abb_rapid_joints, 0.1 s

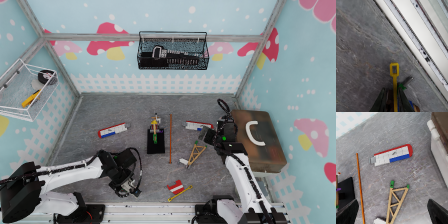R joints 1 61 46 -31 -3 25, 310 -293 168, 69 5 -73, -26 -91 -31, 99. L joints -52 78 41 -47 14 73, 103 105 38, -14 -22 -96, -81 59 -2, 19. Camera -117 -75 883, 63 -1 -78, 0 -100 1
T_ROB_R: MoveAbsJ [0.7,60.7,45.6,-31.2,-2.8,24.6], vmax, fine, tool0;
T_ROB_R: g_MoveTo 99.2;
T_ROB_L: MoveAbsJ [-52.3,78.4,40.6,-46.6,14.2,73.3], vmax, fine, tool0;
T_ROB_L: g_MoveTo 19.0;

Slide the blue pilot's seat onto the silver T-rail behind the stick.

T_ROB_L: MoveAbsJ [-52.4,79.3,39.4,-45.7,14.2,72.2], vmax, fine, tool0;
T_ROB_L: g_MoveTo 18.4;
